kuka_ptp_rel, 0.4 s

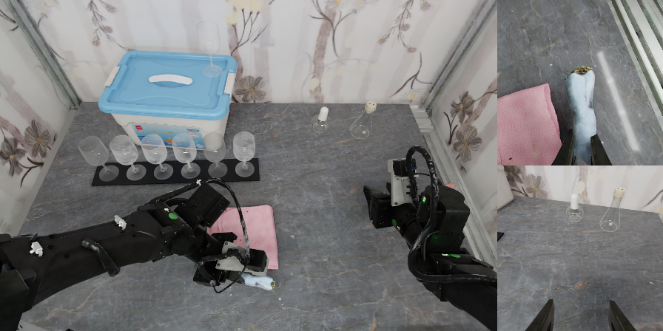R joints -1 71 21 23 -10 -6, 355 -285 119, 89 15 -44, 18 -98 2, 51. L joints -42 93 50 -29 35 59, 176 22 63, -19 -60 -78, -96 29 1, 16. Camera -6 -2 712, 58 2 -81, 2 -100 -1

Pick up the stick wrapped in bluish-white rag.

R: PTP_REL {A1 6.65, A2 -13.94, A3 4.27, A4 -22.04, A5 -10.89, A6 -7.73}
R: GRIP(49.9)
L: PTP_REL {A1 9.64, A2 12.74, A3 14.53, A4 -6.99, A5 18.60, A6 12.10}
L: GRIP(0.0)
